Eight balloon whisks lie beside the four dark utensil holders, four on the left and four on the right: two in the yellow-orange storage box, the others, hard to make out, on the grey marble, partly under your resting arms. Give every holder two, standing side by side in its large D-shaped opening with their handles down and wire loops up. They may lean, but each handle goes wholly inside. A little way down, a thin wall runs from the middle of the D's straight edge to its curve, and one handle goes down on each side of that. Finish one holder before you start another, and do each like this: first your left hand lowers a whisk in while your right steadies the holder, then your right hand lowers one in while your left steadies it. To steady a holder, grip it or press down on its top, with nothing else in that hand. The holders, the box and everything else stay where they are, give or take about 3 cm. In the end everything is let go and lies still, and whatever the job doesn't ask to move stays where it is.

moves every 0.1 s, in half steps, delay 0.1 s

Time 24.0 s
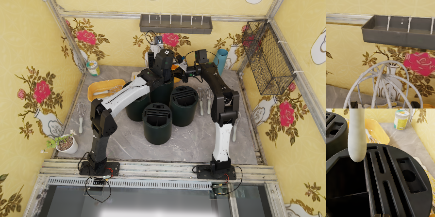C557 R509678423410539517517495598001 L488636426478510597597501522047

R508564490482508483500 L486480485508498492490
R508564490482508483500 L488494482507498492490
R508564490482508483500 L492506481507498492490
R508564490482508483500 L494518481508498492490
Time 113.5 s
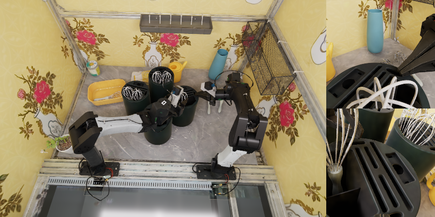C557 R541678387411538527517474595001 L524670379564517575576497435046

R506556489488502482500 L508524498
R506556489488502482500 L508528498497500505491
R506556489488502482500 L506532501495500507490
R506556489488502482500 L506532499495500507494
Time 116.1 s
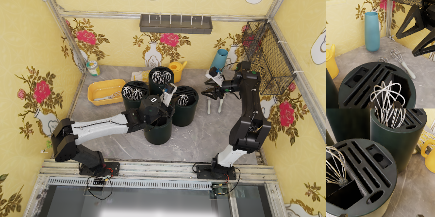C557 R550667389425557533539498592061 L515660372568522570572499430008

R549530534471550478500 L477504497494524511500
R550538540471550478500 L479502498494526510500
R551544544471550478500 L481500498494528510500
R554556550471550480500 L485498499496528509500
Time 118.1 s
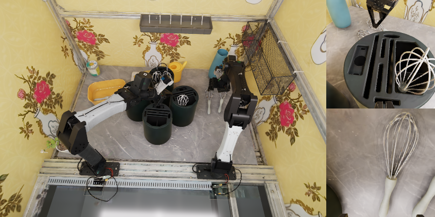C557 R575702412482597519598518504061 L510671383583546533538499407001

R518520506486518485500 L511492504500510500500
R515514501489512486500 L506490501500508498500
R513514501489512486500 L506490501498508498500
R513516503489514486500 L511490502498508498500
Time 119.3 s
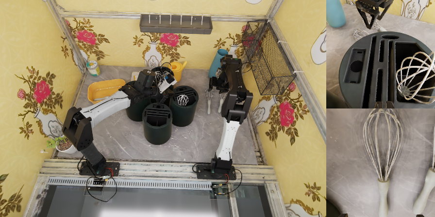C557 R578707413488599508598513484061 L513672384583548529533499406001

R507504503500498490500 L502488498
R507504503500498490500 L502488498
R507504503500498490500 L502488498
R507504503500498490500 L500488500
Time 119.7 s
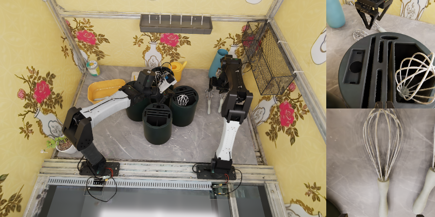C557 R578707413488599508598513485061 L513672384583548528533499405001

R507502503500498492500 L500488500
R507502503501498494500 L500492500
R505502503 L500496498
R505502503
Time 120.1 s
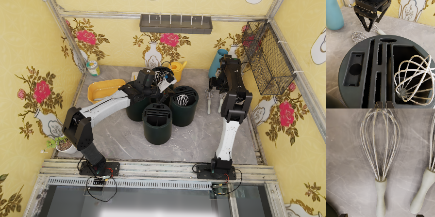C557 R578707413491599508598510485061 L513671384584547527531498405001

R503502503
R503502503
R503502503
hold
L498496500
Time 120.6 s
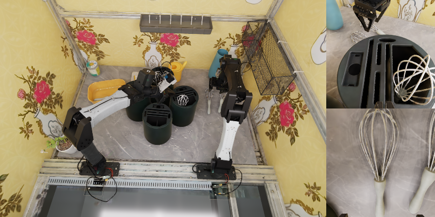C557 R578707413492599507598509485061 L513671384584547526531498405001

L500496502
L500496502
hold
hold
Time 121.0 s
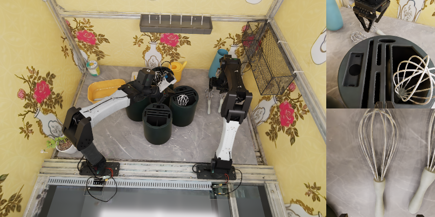C557 R578707413492599507598509485061 L513671384584547526531498405001

hold
hold
hold
hold
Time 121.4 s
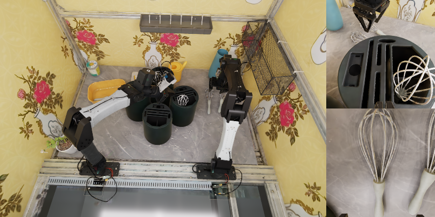C557 R579707414492599508599509485061 L513671384584547526531498405001

hold
R498516511496502501500
R496534521492502502500
R496558529488502501500
R493572526484502501500
R491578516486502501500
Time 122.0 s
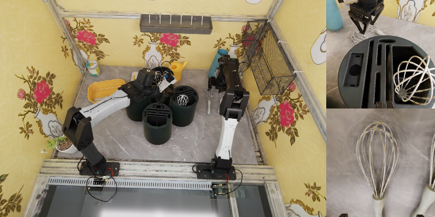C557 R579714419492599506599509486061 L513671384584547526531498405001

R490576510490502502500
R492564512494504501500
R494560520
R497552523
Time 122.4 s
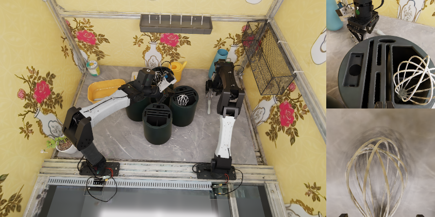C557 R578724422492600502599508486061 L513671384584547526531498405001

R498538527
R497520523
R497512515
R496514501
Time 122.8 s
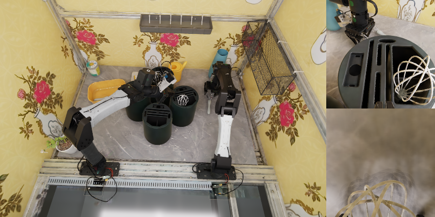C557 R578732426492600502599508486061 L513671384584547526531498405001

R497520495
R496526493
R496532493
R496532493496502501460
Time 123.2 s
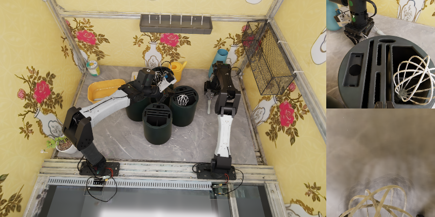C557 R578732427492600503599508486061 L513671384584547526531498405001

R496532493496502501460
R492530492495502505460
R492530492495502505460
R492530492495502505460
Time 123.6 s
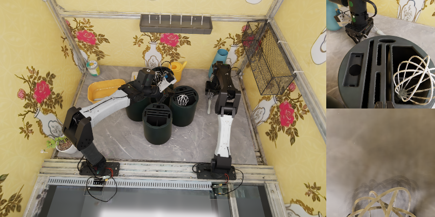C557 R579732427494600503599506486048 L513671384584547526531498405001

R492532492495502505490
R492504492495502505490
R492478492497502505490
R492448493501502504490
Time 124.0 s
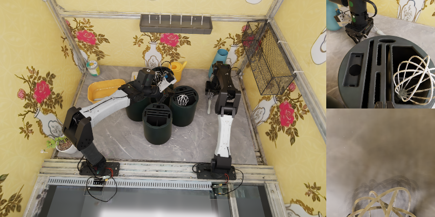C557 R579732427494600503599506486048 L513671384584547526531498405001

R492420493505502503490
R494426491505502503490
R490416482509500504490
R487402478514496507490
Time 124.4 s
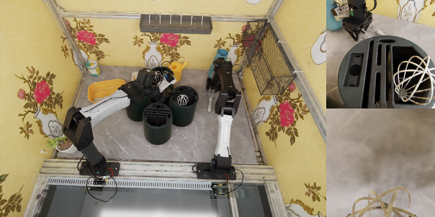C557 R579726429494600506599507486048 L513671384584547526531498405001

R487390480518496506490
R485372489529492510490 L502502502
R482374485531488512490 L504506501
R482386482529486512490 L507508503
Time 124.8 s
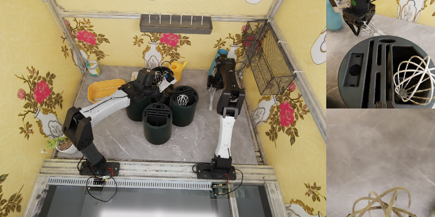C557 R578716426493599510599509488048 L513671384584547526531498405001

R478386484532484513490 L509508502
R480386484534482515490 L509508502
R479388480534482515490 L511506502
R481384478536482515490 L511504502
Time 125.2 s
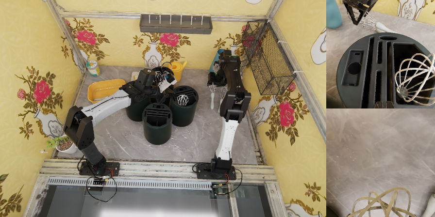C557 R575703423487597521599514497048 L514673385584548526531497405001

R476382475538480516490 L511506502
R474382473538478516490 L509508502
R473382471539478518490 L509510502
R471384470539478518490 L507512503
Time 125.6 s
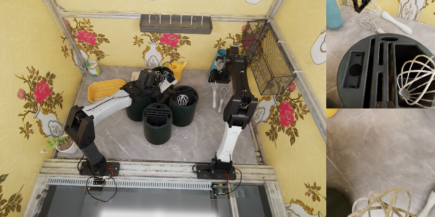C557 R572687418478591534597520509048 L514673385584547526531498405001

R470388466537478518490 L506514501
R466388465537476518490 L506518501
R465386463539476518490 L506520499
R464390459539476518490 L506524499
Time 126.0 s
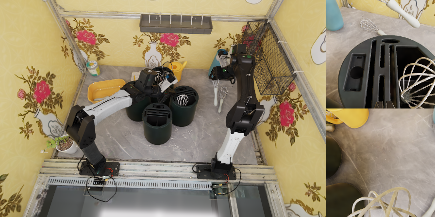C557 R569675415469585543595524520048 L515673386585546526531498405001

R461390455539474518490 L503526497
R461390453539474520490 L503526495
R461394455539474520490 L503526495
R459396452539474520490 L503526495
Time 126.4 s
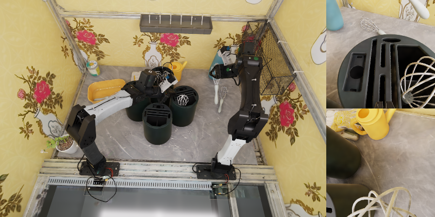C557 R565661409457574553590527535048 L515674386585546527531499405001

R456396450539472520490 L503526495
R457402452539474518490 L503528495
R456402448541472520490 L503528495
R453402443541472520490 L503528495
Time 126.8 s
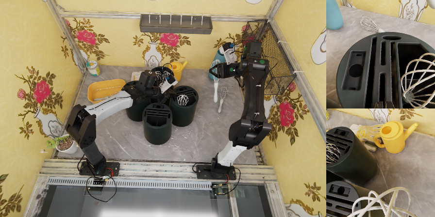C557 R560649403447562558583527548048 L515676386585546527531499405001

R458410450539474518490 L503526495
R453408447541472520490 L503526495
R450410441546470521490 L503526495
R458426450539474518490 L503526495
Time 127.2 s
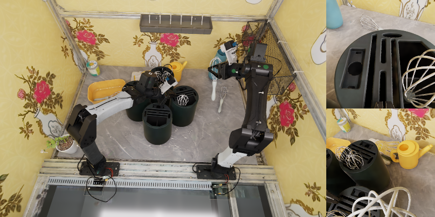C557 R555639397436549560576525560048 L515677386585546527531499405001

R453424447543472519490 L503526495
R449420444547470520490 L503528495
R443428439548468524490 L503530493
R439426436553466525490 L501534494
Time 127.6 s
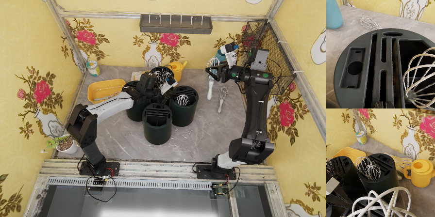C557 R549633391427533559567520571048 L515678387585545527531499405001

R440434440552466523490 L501538494
R441440445550468522490 L500542492497498505500
R456448457540476516490 L500542492495498505500
R465458463536482513490 L498546490493498508500
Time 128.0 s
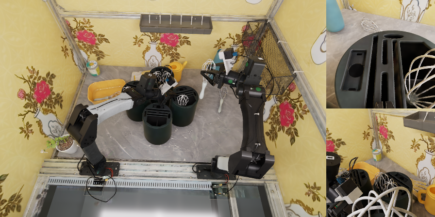C557 R541630385417514554556513582048 L516678387586543528531501405001

R471464463531484510490 L498548490492498508500
R473476463526486509490 L497550488492498508500
R478476466522488507490 L497550488492498508500
R485480470517492504490 L497550488492498508500
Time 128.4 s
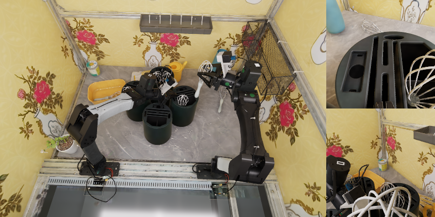C557 R538629383414505550550508586048 L516678387586542528531501405001

R490484474515494503490 L495550489490498510500
R492492473511496502490 L495550489490498510500
R492500475509496502490 L495550487490498510500
R492498475508496500490 L495550487490498510500
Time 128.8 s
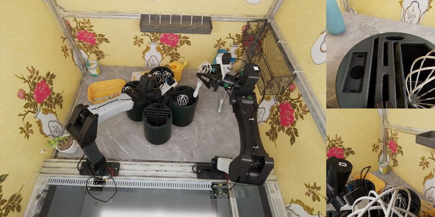C557 R537630383413502549549505587048 L516678387586541529531502405001

R493492477508496500490 L495550489490498510500
R493486477508496500490 L495550489490498510500
R493486477508496500490 L495550487490498510500
R493488477508496500490 L495550487490498510500
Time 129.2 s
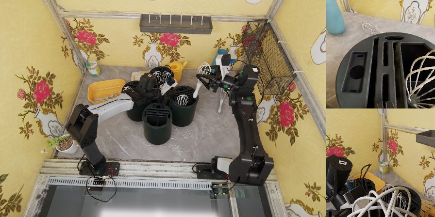C557 R537631383413502549549505587048 L516678387586541529531502405001

R493488477506496501490 L495550489490498510500
R493488477506496501490 L495550489490498510500
R493488477506496501490 L495550489490498510500
R493488477506496501490 L497550486490498510500
R493488477506496501490 L495550487490498510500
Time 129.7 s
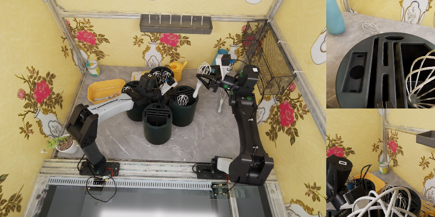C557 R537630383413502549549505587048 L516678387586541529531502405001

R493488477506496501490 L495550489490498510500
R493488477506496501490 L495550487488498511500
R495490479506496501490 L495550487488498511500
R497494486 L495550487488498511500
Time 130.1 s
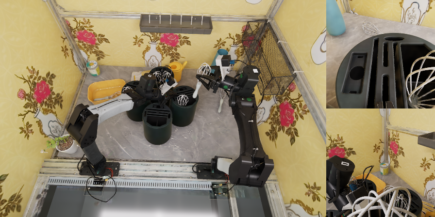C557 R536630382413501549549504587048 L516678387587541529531502405001

R499498496 L495550487488498511500
L495550487488498511500
R500504502 L495550487488498511500
R500504502 L495550487488498511500
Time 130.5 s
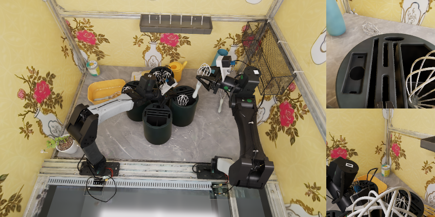C557 R536628380412500547547501588048 L516678387587541529531502405001

R500504502 L495550487488498513500
R501504504 L493550487488498513500
R500504502 L493548487487498513500
R500504502 L493548487486498511500
R500504502 L495548487486498511500
L493548487486498511500
L493548487486498511500
L493548487486498511500
R500502508 L493548487486498511500
R497502515 L493548487486498511500
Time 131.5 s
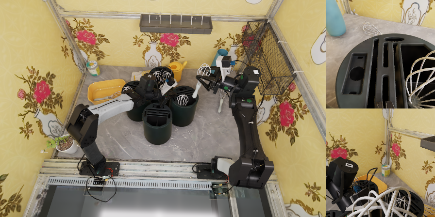C557 R536629380412500547547502588048 L516678387587540529531503405001

R495502522 L493548487487498513500
R494500528502500500490 L493548485487500513500
R497496525 L493548485487500513500
R500490520506504499490 L493548485487500513500
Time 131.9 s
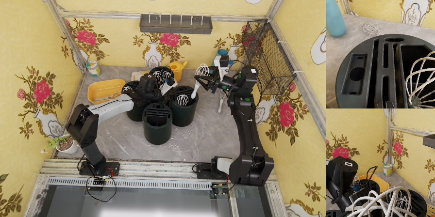C557 R535630381411501546546503589048 L516678387587540529531503405001

R501492514508504498490 L493548485487500513500
R502498510508504498490 L493548487487500513500
R502516510506504499490 L493548485487500513500
R502536510504504499490 L493548487487500513500
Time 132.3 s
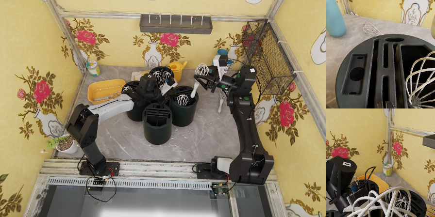C557 R534631382411500545545503589048 L516678387587540529531503405001

R502556508 L493548485487500513500
R501558504504504499490 L493548487487500513500
R500562500508504498490 L493548487487500513500
R500564498512504497490 L493548487487500513500
